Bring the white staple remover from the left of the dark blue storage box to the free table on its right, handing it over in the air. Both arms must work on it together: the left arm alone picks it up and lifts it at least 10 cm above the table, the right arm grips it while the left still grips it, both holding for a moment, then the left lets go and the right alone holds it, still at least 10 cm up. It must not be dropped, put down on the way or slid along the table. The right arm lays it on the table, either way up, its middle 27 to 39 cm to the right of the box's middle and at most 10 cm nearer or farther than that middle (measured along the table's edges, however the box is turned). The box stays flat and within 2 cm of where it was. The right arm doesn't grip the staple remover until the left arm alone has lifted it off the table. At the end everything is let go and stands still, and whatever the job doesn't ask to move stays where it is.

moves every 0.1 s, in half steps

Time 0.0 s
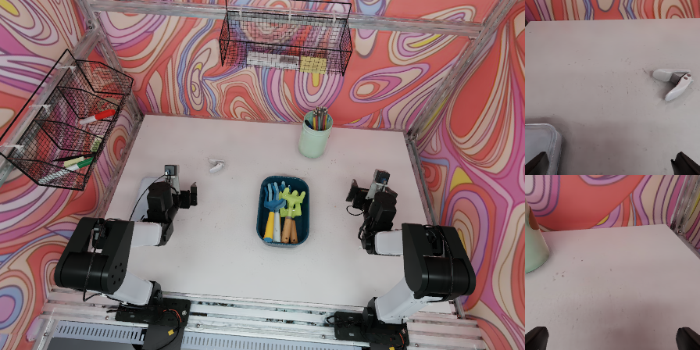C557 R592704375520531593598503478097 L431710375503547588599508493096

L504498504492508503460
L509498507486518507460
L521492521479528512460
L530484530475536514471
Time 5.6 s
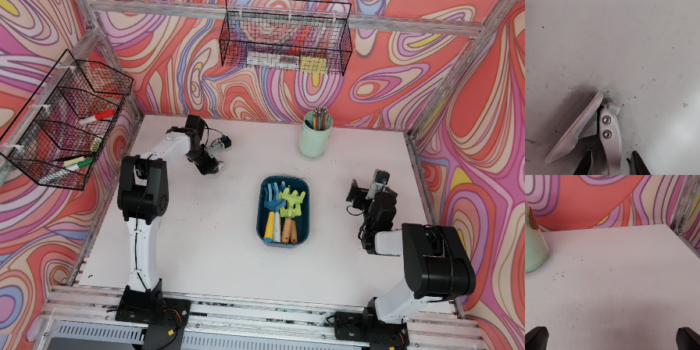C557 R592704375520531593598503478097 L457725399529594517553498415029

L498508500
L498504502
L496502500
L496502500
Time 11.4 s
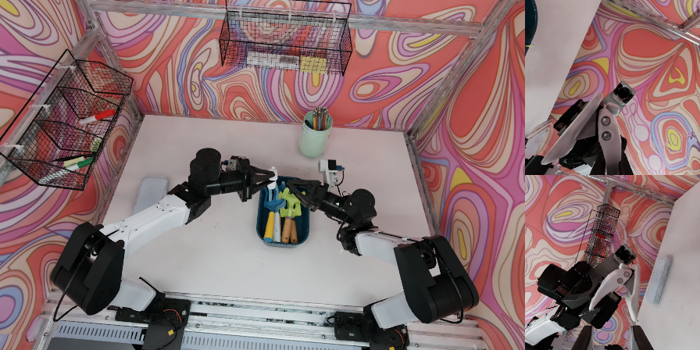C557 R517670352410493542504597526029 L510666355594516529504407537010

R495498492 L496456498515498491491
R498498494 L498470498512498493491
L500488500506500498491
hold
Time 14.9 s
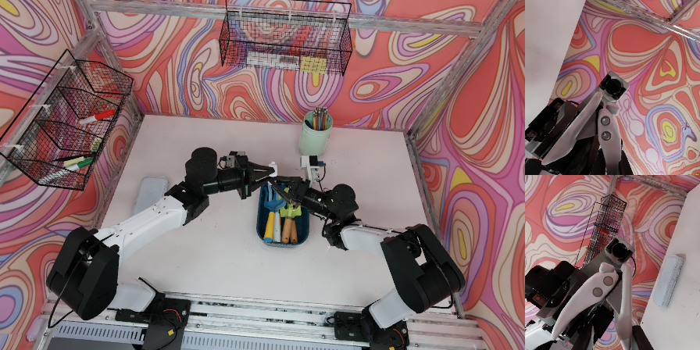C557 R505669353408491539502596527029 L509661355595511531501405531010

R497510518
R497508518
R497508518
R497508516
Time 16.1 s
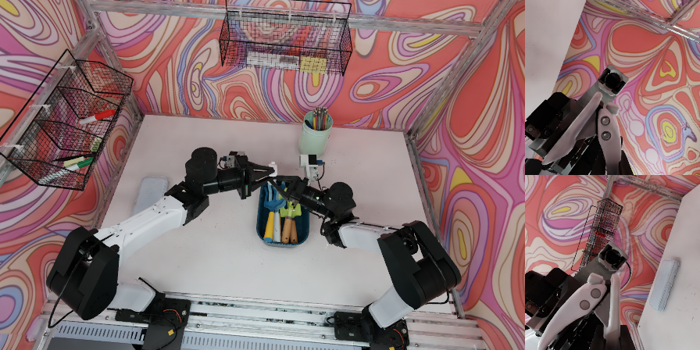C557 R504670355409492540504596527010 L509661355594512531501405531010

R500498500500500500491
R500498500500500500491
R500498500500500500491
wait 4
L502500500500500500514
L502500500500500500514
L502500500500500500512
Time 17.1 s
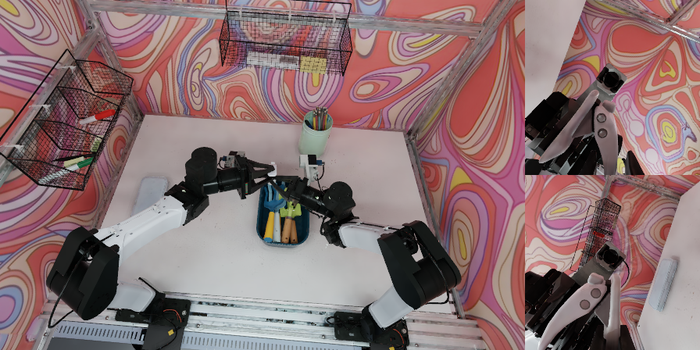C557 R504671356409493541504597526010 L509661355594511531501405531023

R500496498
R500492498
R502492498
R502492498 L492498497
R502492498 L481496493
R500494498 L461494487
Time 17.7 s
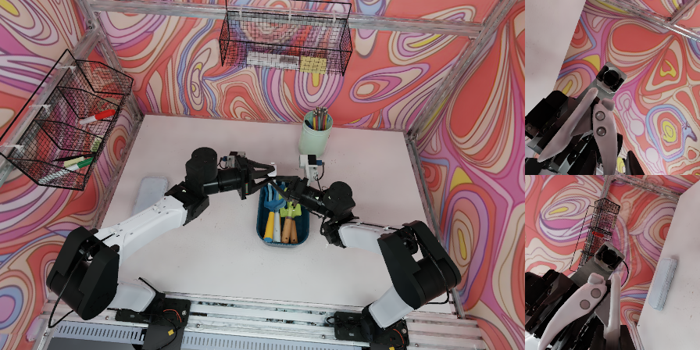C557 R504671356409493541504597526010 L509661354595511530501405531023

R500494498 L442492480
R516498497501500490491 L428494473
R528506496500498476491 L426500469
R556516494498498466491 L440508470
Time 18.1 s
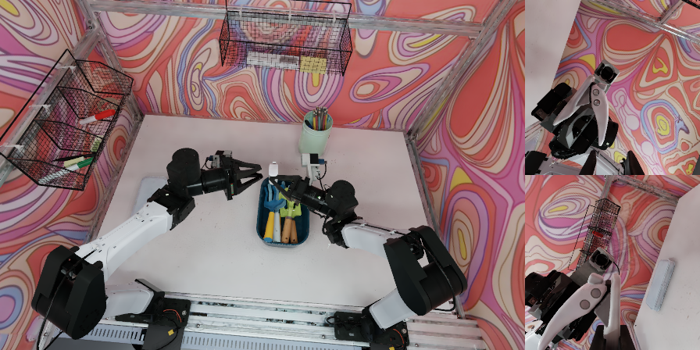C557 R507668355409496541509595529010 L500657352594509532499404529023

R576530497493498458491 L452514473494504502500
R572546495487496459491 L466518478494504504500
R571560487483492457491 L477520482494502504500
R573568481481490457491 L481516485494502504500
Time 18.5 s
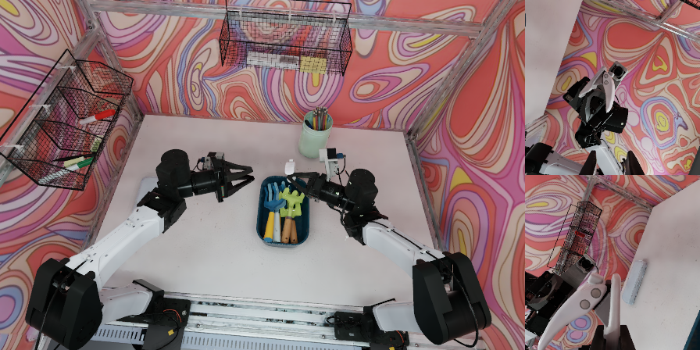C557 R520669357411512545527591530010 L495657350595509530500404529023

R575568479481490457491 L483514487
R578564474481490459491 L483516491
R578562470481488459491 L487514493
R578560466481488463491 L489514493
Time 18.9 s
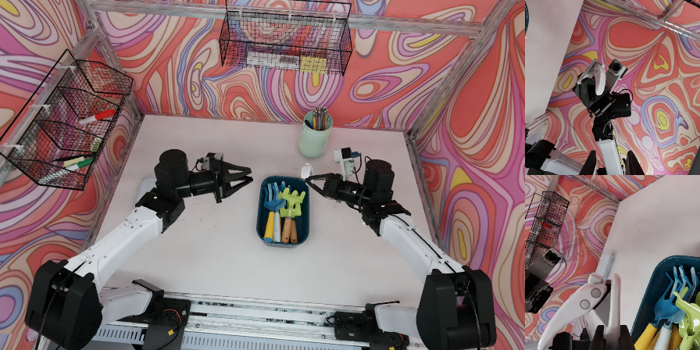C557 R534675358417532545547584527010 L495657350595510530500405530023

R578562462481488463491 L489514493
R577562458482486465491 L489512493
R575562459482486465491 L492512495
R575566461480488465491 L494508496
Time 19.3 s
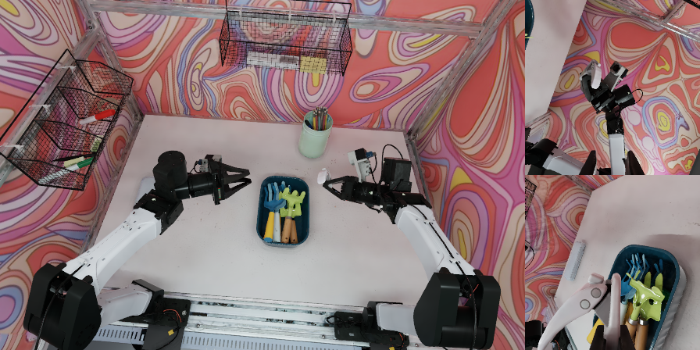C557 R547680357424548544562574527010 L493658349595511530501405531023

R577572460478490465491 L498506498
R580572462478492465491
R582570464480494467491
R580568464480494467491
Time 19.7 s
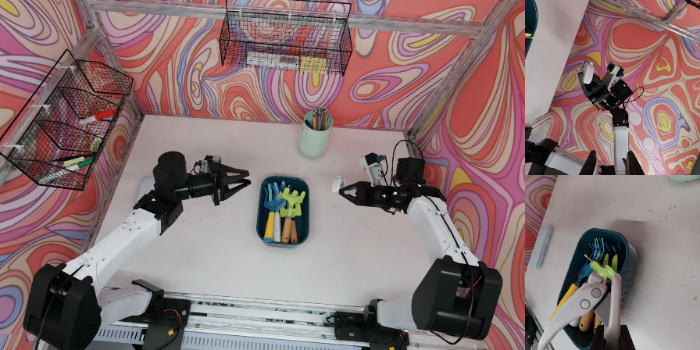C557 R561688355435563542575561526010 L493659349595511530501405532023

R580566464482494467491
R552550468482494477491
R552550470482494479491
R558552472482496477491
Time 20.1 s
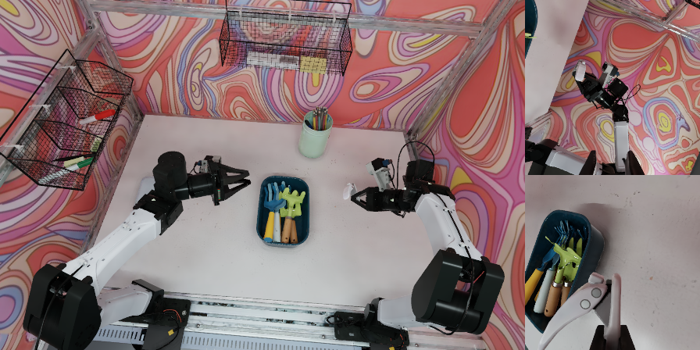C557 R572694354445573540584548526010 L493659349595511530501405532023

R574558473482498473491
R556550472481500481491
R552550472483498481491
R556552474482498479491
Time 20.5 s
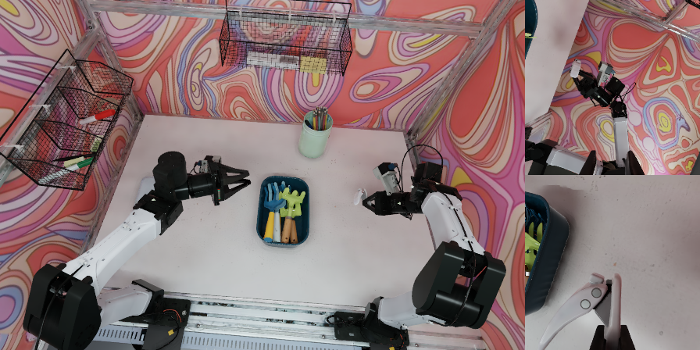C557 R582700353457581539590536525010 L493659349595511530501405532023

R572560473482500475491
R556552476483500483491
R557554478485500481491
R559556478486498479491
